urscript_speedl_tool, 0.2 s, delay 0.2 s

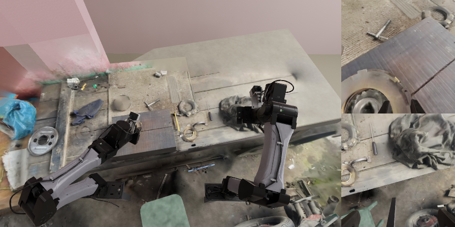R 323 676 359, 3 90 44, 100 0 -6, 92. L -177 829 376, 35 64 69, 89 -1 -45, 25. Camera 976, -1 87 48, 100 1 0

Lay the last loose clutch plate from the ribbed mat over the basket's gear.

speedl(in_tool([0.000, 0.000, 0.000, 0.00, 0.00, 0.00]), a=5) # right
rq_move(0) # right
speedl(in_tool([0.098, -0.004, -0.149, 0.04, -0.01, -0.02]), a=5) # left
rq_move(166) # left
